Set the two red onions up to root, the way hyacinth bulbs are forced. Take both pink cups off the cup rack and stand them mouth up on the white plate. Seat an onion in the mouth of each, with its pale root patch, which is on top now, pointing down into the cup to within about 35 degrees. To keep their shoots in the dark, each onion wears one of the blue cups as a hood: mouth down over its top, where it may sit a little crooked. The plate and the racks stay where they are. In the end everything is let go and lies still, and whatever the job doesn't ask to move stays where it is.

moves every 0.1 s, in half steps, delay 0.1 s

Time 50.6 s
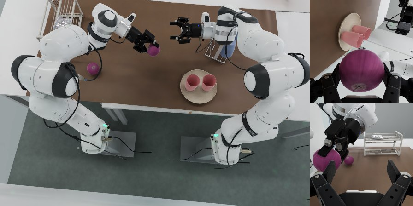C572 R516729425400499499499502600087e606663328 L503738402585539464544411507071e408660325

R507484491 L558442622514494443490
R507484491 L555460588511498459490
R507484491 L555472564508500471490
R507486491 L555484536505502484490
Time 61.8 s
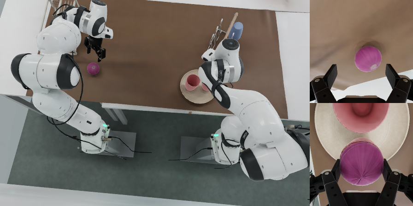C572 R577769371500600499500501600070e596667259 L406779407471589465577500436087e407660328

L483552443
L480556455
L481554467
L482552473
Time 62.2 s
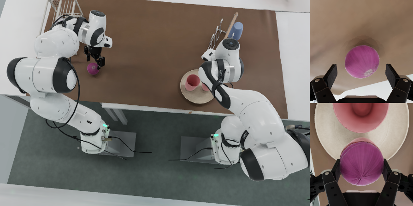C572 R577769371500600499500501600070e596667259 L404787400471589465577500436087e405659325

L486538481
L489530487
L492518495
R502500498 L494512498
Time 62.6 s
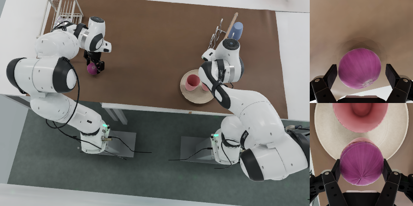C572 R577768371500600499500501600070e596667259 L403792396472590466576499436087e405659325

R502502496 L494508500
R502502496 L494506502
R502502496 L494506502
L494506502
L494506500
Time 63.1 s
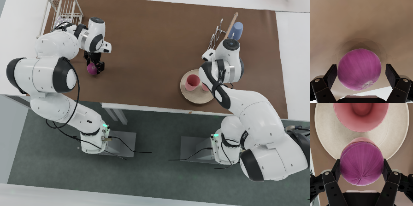C572 R577769371500600499500501600070e596667259 L403792396472590466576500436087e405659325

L496506500
L498504500
hold
hold
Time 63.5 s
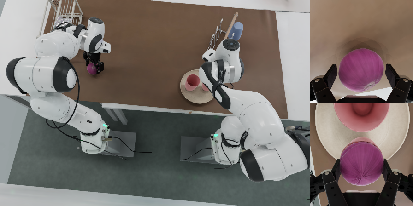C572 R577769371500600499500501600070e596667258 L402793396472590466577500436087e404659325

hold
hold
hold
hold
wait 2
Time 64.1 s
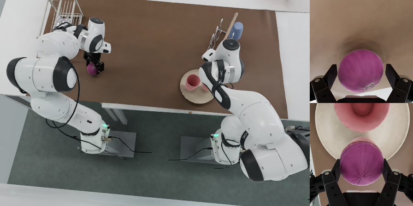C572 R577769371500600499500501600070e596667258 L402793396472590466577500436087e405659325

hold
hold
R500498502500500500518 L500498502500500500460
R500498502500500500518 L500496502500500500460
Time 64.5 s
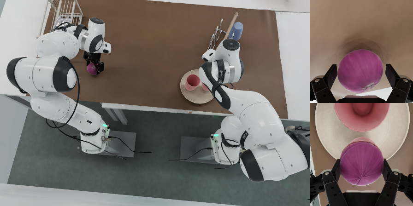C572 R577769371500600499500501600070e596667258 L402793396472590466577500436087e405659325

R500498502500500500518 L500496502500500500460
R500498502500500500511 L500496502500500500460
L500498500500500500460
L500498498500500500460
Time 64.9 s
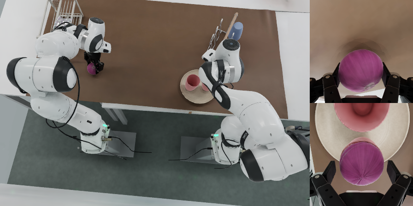C572 R577769371500600499500501600087e596667258 L402793397472590466577500436069e405659325

R500490500 L500486498500500500460
R500482500 L500474498
R500456502 L506440500498500498490
R498432502 L512408499498498494490
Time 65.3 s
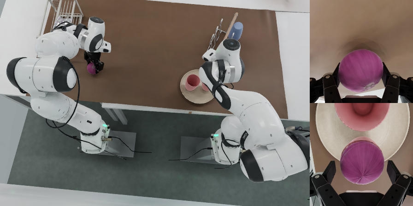C572 R578768371500600499500501600087e596667258 L402792397472590466577500436068e404659325

R489410511500500506500 L542382503494494478490
R479398518501500512500 L573372506491490463490
R455406538502500530500 L615382511483486439490
R436418555501498544500 L642396519478484423490
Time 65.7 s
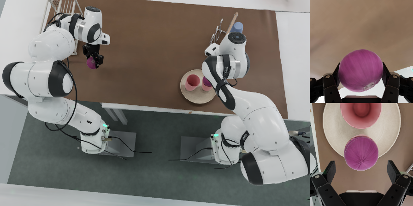C572 R577757371498600499501501600087e597669255 L405780399477590463579496439068e403659321

R408438577499498564500 L659410528475482414490
R385454595494496581500 L665420537473480412490
R374466612493494589500 L668428545473480410490
R372474630493496591500 L671430551473480410490
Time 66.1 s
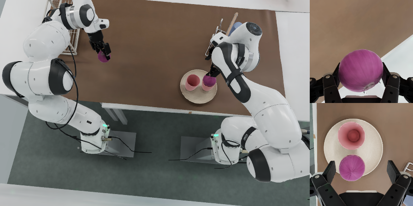C572 R565743379467594503501497600087e602666259 L431762401524585453575453453068e403659324

R372480638493496589500 L671430555473480410490
R375480642495498589500 L667428555475480410490
R377480644497500587500 L663424555477478408490
R379480644497502587500 L659422556477476408490
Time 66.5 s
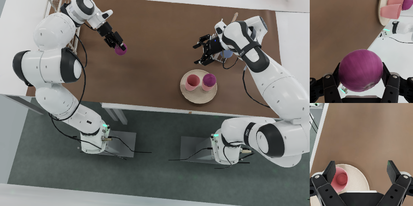C572 R546735393428569500499499600087e608659278 L458751407562558447551419472068e408662335

R383480644497502585500 L655420558479474405490
R385480639497500587500 L655418558479474405490
R396486635496500579500 L655418558481472407490
R408494628498502570500 L653418556481472409490
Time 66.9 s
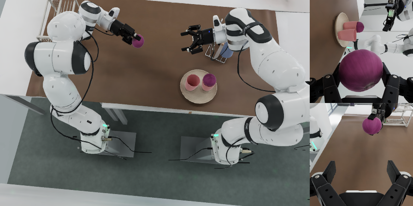C572 R529728407405530499498499600087e608657300 L483740413586516452512401490068e413667346

R432508608498504552500 L638426551483474417490
R451514588497504538500 L622434547486474427490
R471518564498506522500 L598448542491478442490
R484518549499506512500 L581458538495482456490
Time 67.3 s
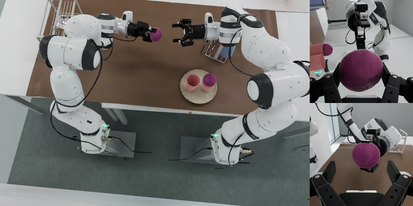C572 R519725418400504497497499600087e606660319 L507730418589477462475403502068e420672355

R493518539498506506500 L565468533500486472490
R495520535498508504500 L556474528502488480490
R497524532496508504500 L548480526505488486490
R497526532496508504500 L546484526505488490490
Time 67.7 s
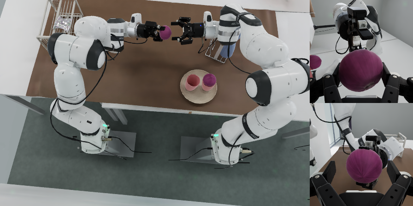C572 R518724420400502497497498600087e605661321 L517728419587465465465407505068e424675358

R496528528496506502500 L536488527505488492490
R498526524 L528490528505488492490
R497518518 L516490529505488492490
R499506512 L510492529503486492490
